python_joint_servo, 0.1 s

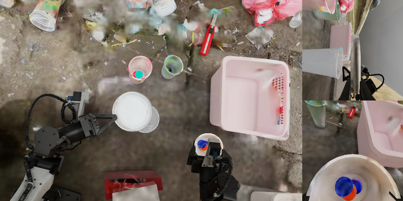R joints 4 61 35 -7 1 -18, 341 -210 153, 83 4 -55, 22 -94 26, 83. L joints 4 72 19 49 53 -91, 319 119 192, 66 -75 -4, 8 1 100, 13. Camera 279 99 856, 20 -11 -98, 32 -93 17
right.servo_j([0.065, 1.070, 0.603, -0.118, 0.020, -0.305])
right.gripper.move(0.083)
left.servo_j([0.066, 1.259, 0.335, 0.855, 0.919, -1.580])
left.gripper.move(0.013)

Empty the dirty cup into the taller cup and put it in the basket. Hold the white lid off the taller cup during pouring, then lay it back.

right.servo_j([0.254, 1.068, 0.709, -0.161, 0.312, -0.333])
right.gripper.move(0.082)
left.servo_j([0.216, 1.031, 0.287, 0.633, 0.983, -1.570])
left.gripper.move(0.012)
